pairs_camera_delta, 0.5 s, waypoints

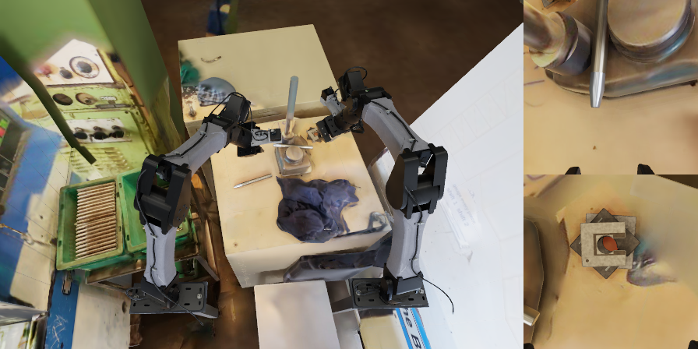R 231 -144 978, -16 17 97, 90 -39 21, 91. L -3 -95 973, 52 13 85, 3 98 -17, 35. Camera 908, -1 -46 -89

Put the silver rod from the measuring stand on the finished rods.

R: position x=+0 y=+0 z=+0 rotation rx=-0.1 ry=+0.0 rz=+0.1 grip=+1 | L: position x=+9 y=-3 z=+1 rotation rx=+0.6 ry=+1.9 rz=+0.8 grip=-1
